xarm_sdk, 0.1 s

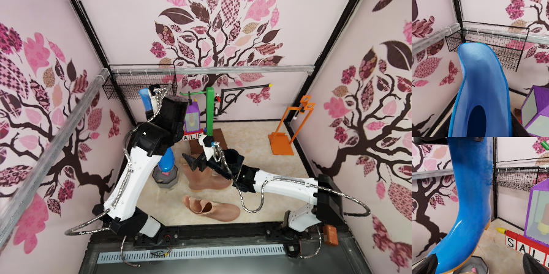R 259 122 359, 62 78 1, 78 -62 -8, 88. L 338 245 498, 85 44 -27, 45 -89 -4, 50. Camera -137 84 911, 64 -3 -77, -4 -100 0
right.set_servo_cartesian([259.5, 122.4, 358.8, -81.2, -85.5, -47.3])
right.set_gripper_position(821)
left.set_servo_cartesian([337.6, 244.9, 498.2, -170.8, -74.0, 18.0])
left.set_gripper_position(466)

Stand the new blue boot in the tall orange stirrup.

right.set_servo_cartesian([272.4, 166.4, 366.9, -65.1, -88.7, -83.4])
right.set_gripper_position(822)
left.set_servo_cartesian([337.6, 244.9, 498.1, -170.8, -73.9, 18.0])
left.set_gripper_position(77)
